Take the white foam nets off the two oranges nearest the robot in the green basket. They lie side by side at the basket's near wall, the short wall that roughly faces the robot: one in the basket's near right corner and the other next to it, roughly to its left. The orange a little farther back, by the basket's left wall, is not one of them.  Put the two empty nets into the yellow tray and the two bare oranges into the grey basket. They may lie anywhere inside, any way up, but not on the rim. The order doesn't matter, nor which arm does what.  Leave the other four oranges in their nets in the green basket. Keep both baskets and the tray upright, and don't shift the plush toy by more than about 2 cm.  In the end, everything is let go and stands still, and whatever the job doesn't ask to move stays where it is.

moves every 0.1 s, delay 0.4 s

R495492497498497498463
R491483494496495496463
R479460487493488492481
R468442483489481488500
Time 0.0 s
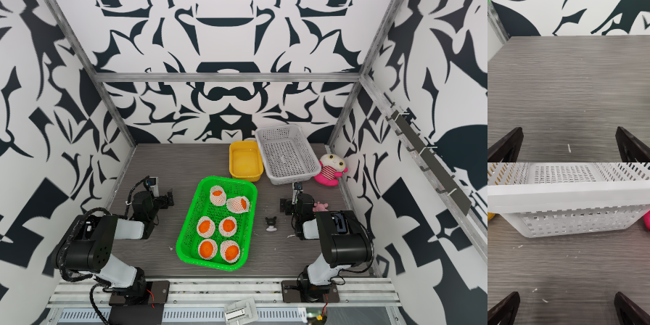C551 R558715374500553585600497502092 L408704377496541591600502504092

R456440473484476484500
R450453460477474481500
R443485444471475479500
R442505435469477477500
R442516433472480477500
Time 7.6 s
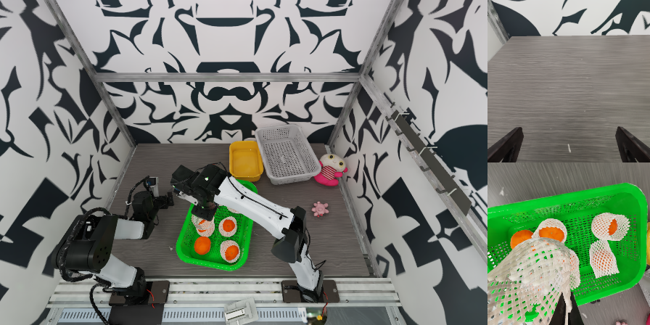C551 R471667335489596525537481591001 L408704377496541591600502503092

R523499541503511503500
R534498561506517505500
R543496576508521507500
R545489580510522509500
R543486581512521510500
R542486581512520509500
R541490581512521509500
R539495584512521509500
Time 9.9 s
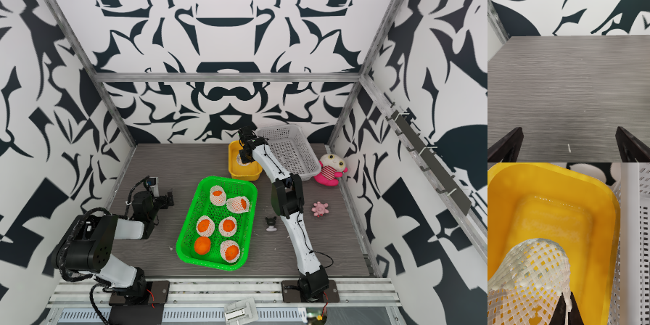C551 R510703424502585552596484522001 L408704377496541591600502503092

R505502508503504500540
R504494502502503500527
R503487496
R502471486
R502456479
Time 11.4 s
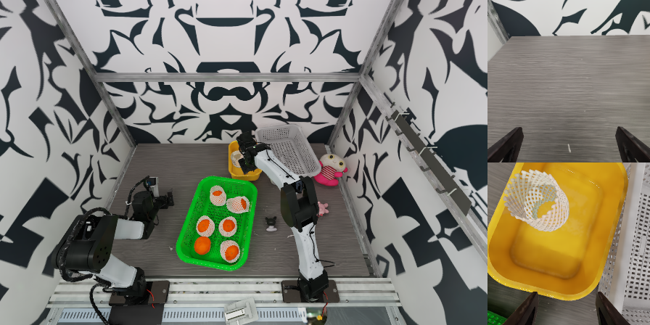C551 R509694401500587549588477541055 L408704377496541591600502503092

R475488419501456491500
R477491416500456490500
R479493414499457490500
R482495412498457489500
R486497411497458488500
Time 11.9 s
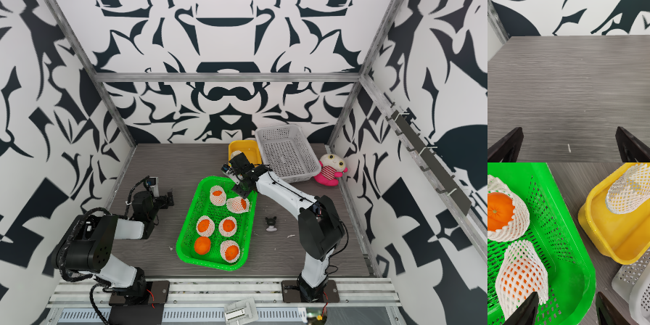C551 R500691371486588546553468578055 L408704377496541591600502503092

R489498411496459487500
R493500420496464487500
R497501429496468488500
R503501447497476490500
R507500459497482492500
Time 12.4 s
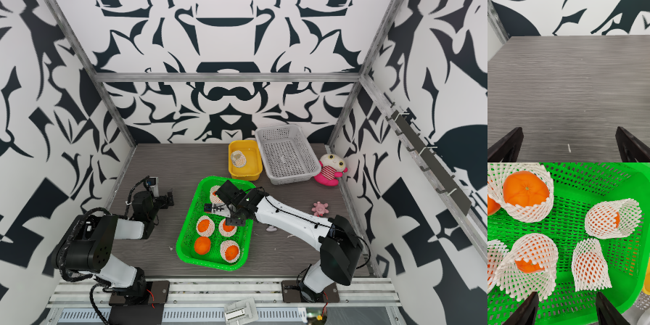C551 R489689338475590535501464593055 L408704377496541591600502503092

R509498475497489495500
R510497485498493497500
R510496491498496498500
R509495492498497499500
R509495492498497499500
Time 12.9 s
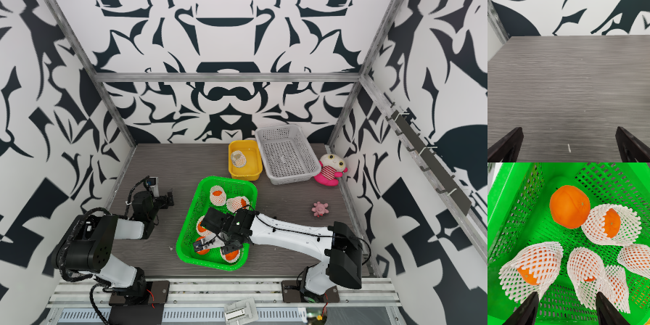C551 R484690317475594525466467588055 L408704377496541591600502503092

R509495492498497499500
R507496492498497499500
R505499494498498499500
R503502496
R501503498
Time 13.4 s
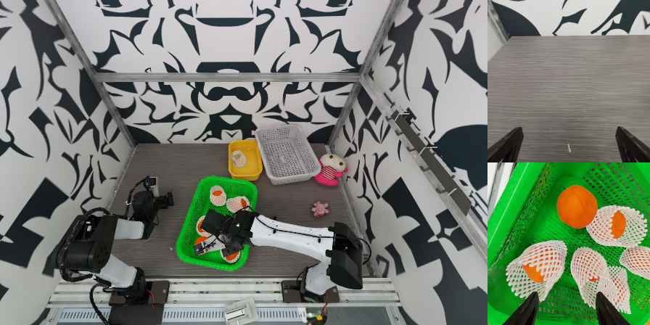C551 R485689315476594524463468587055 L408704377496541591600502503092

hold
hold
hold
hold
R500507499
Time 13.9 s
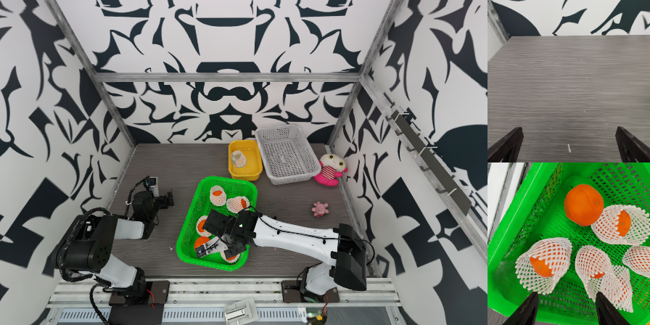C551 R486689314476595522461470587055 L408704377496541591600502503092

R500515499
R499522501
R495522504501500503500
R490520509502500504500
R488519512502500504500
R487516514502500504500
R488517514501500503500
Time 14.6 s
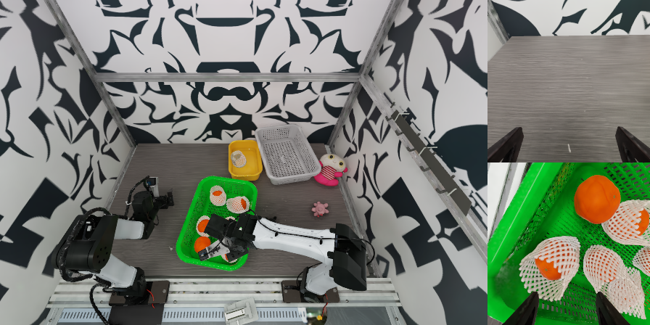C551 R488694312479596521460472587055 L408704377496541591600502503092

R491512511
R492507508
R494503505
R495503505
R497503505
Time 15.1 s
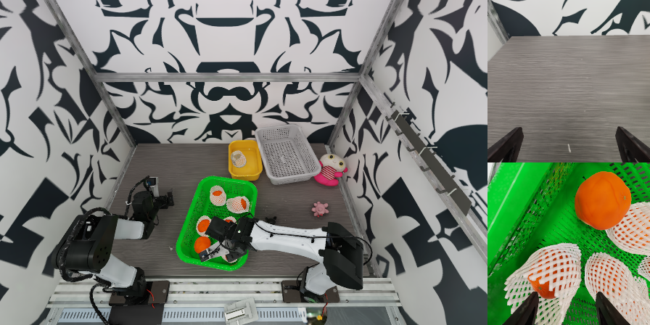C551 R487701314476595521459471586055 L408704377496541591600502503092

R497503505
R497503504
R498502502
R498500501500501500460
R499499501500501500460
